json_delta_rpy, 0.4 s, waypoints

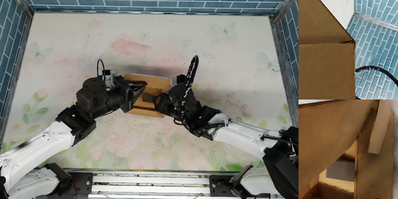R 291 -31 64, 51 50 -71, -4 -80 -60, 46. L 294 31 200, 56 -78 -30, 41 -5 91, 2. Camera 0 9 839, 36 0 -93, 2 -100 0

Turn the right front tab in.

{"right": {"position": {"x": -5.3, "y": -8.3, "z": -27.2}, "rotation": {"roll": -4.1, "pitch": 2.3, "yaw": -2.2}, "grip": 0.52}, "left": {"grip": 0.00}}
